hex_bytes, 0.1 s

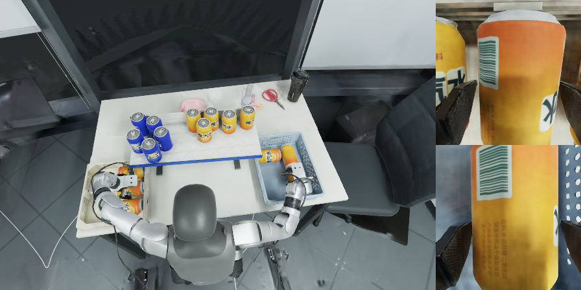R 352 1038 476, 17 84 52, 97 -25 8, 79. L -410 1029 439, 27 95 17, 13 14 -98, 75. Camera 1070, -1 84 55, 100 2 0

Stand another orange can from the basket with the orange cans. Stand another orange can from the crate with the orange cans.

80080080080080080029F8028028097FC8077FB2B9
